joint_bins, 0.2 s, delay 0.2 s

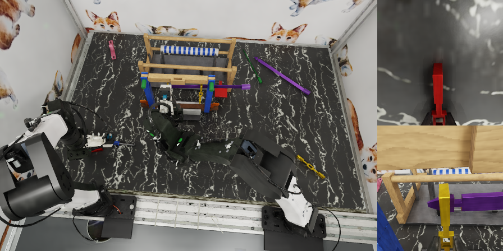R joints 69 129 81 29 59 17, 361 130 134, 98 8 -17, 8 -100 -1, 13. L joints 28 84 39 -44 -4 102, 175 417 15, -4 7 -100, -95 -31 2, 12. Camera -33 35 801, 40 3 -92, 8 -100 1

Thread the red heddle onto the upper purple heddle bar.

128 126 125 130 127 128 0 128 125 133 122 128 128 0
